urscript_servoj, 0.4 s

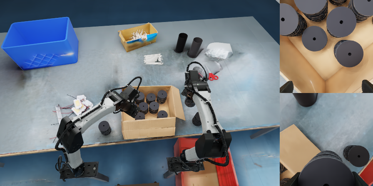R joints -1 85 83 -66 21 41, 331 -376 233, 35 -36 -86, -72 -69 -1, 67. L joints -47 108 95 -57 -4 -8, 308 1 158, 28 -20 -94, -61 -79 -1, 93. Camera -125 -37 996, 55 -3 -84, -6 -100 0
servoj([-0.0202, 1.4808, 1.4541, -1.1489, 0.3593, 0.7178]) # right
rq_move(72) # right
servoj([-0.8138, 1.8807, 1.6539, -0.9915, -0.0620, -0.1358]) # left
rq_move(3) # left

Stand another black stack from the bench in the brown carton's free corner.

servoj([0.2020, 1.6138, 1.6582, -1.3429, 0.4861, 1.0137]) # right
rq_move(184) # right
servoj([-0.7346, 1.6742, 1.4509, -1.1412, -0.0229, -0.0813]) # left
rq_move(1) # left
